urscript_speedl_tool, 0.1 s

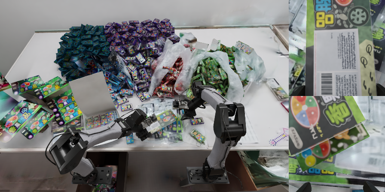R 211 860 435, -47 88 -8, -4 6 100, 71. L -8 852 340, 47 83 30, 46 6 -89, 86. Camera 917, -2 83 56, 100 3 0

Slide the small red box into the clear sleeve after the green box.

speedl(in_tool([-0.026, 0.017, -0.006, -0.59, 0.11, 0.99]), a=5) # right
rq_move(90) # right
speedl(in_tool([0.000, 0.000, 0.000, 0.00, 0.00, 0.00]), a=5) # left
rq_move(46) # left
